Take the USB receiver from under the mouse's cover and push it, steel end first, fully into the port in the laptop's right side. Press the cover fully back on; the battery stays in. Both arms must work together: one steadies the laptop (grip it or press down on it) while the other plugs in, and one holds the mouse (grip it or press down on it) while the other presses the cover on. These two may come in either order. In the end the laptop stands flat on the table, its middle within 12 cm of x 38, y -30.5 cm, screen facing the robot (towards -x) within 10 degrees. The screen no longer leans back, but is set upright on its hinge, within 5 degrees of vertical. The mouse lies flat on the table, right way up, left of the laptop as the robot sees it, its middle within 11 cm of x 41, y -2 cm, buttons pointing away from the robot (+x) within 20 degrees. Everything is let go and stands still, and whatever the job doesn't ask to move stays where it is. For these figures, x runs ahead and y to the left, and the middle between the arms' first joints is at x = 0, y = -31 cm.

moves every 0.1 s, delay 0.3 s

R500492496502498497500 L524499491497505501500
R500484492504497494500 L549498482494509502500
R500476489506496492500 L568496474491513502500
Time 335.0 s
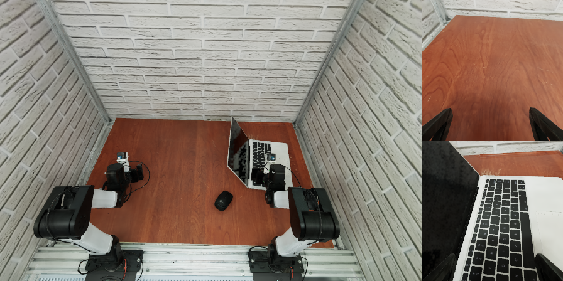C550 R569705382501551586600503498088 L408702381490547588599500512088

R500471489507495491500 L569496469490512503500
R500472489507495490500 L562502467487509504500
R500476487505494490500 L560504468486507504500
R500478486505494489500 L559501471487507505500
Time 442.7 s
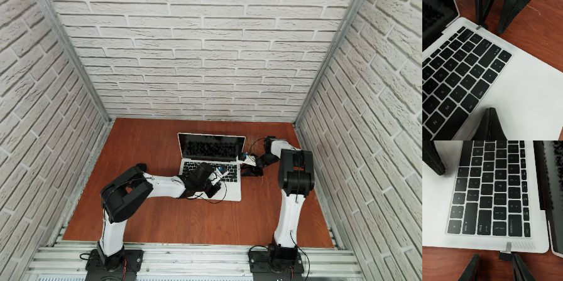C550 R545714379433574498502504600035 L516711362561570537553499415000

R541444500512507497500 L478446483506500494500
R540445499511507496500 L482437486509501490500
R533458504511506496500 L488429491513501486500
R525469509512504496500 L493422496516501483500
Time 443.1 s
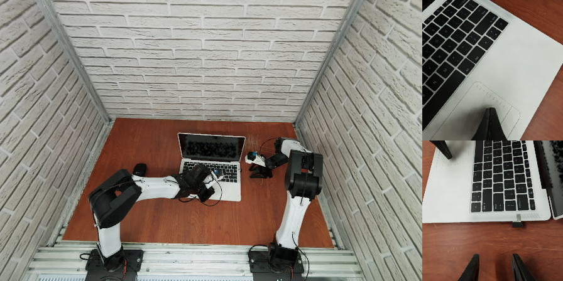C550 R554707373432573497507511599035 L506711354552580530553497415000

R519479513512503495500 L499421501517501481500
R517482515512503495500 L503424504517500481500
R518482516512503495500 L509432509517501481500
R518482517513503495500 L513439512516501482500
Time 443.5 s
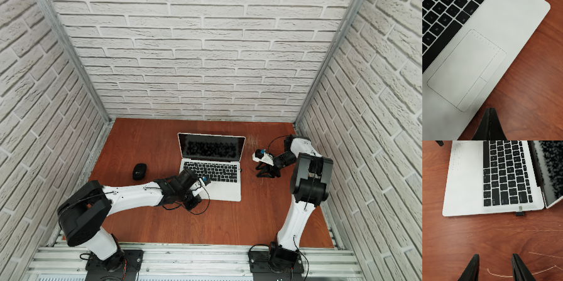C550 R558699370431572498510512599035 L492706342547585525553496416000

R516484516512503495500 L519445517516501482500
R512489512509502496500 L524447521517501482500
R506497509505501497500 L527448523517501481500
R503502505 L528447524518501480500
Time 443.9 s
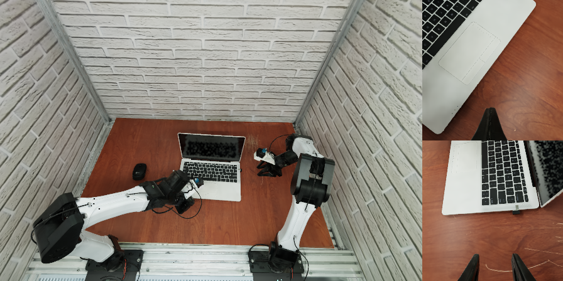C550 R560697371432573502511508599035 L486700337547585525553496416000

R502504502 L529447525518501480500
R501503501 L529446526518501480500
R500503500 L529448525518501480500
R500502499 L528455524516501482500
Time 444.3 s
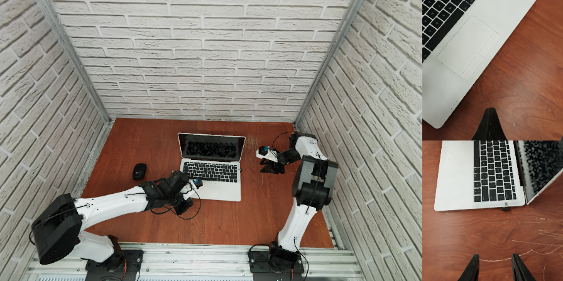C550 R563694374434575508513500599035 L485700336546585524553495416000

R499502499 L526463522514501485500
R499502499 L522472519511500488500
R499502499 L517479515509500490500
R499502499 L513485511507500492500
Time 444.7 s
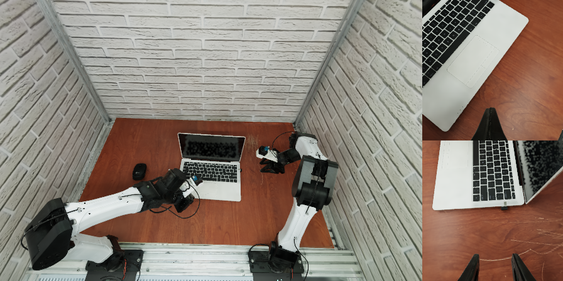C550 R563694374434575508512500599035 L488693338553580530553497415000

R499502499 L509490508505500494500
R499502499 L506493505503500496500
R500502499 L503497503
R500502499
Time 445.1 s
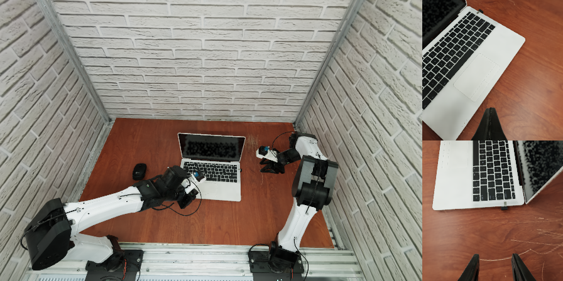C550 R563694374434575508513500599035 L492688341558573535553499415000

hold
L499502499
L499503499
L499503499
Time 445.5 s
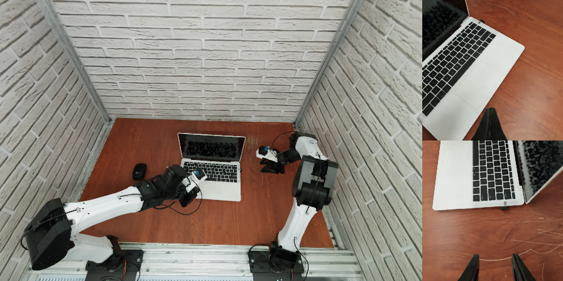C550 R563694374434575508513500599035 L493686343561571537552500415000

L499503499
L499503499
L499503499
L499503499
L499503499
L499502499
L499503499
L499502499
L499502499
L499502499
L499502500
hold
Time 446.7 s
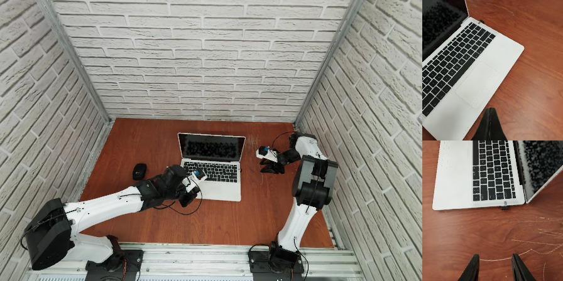C550 R563695374434575508513501599035 L493686342561571537552499415000

hold
hold
hold
hold
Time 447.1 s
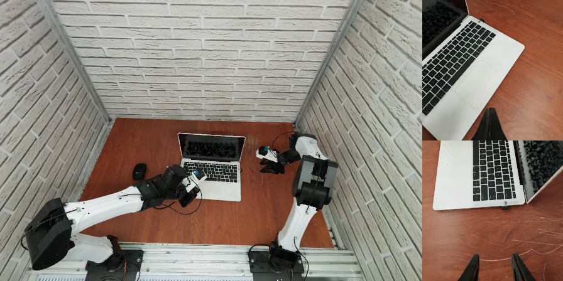C550 R563695374434575508513501599035 L493687342560571536552499415000

done
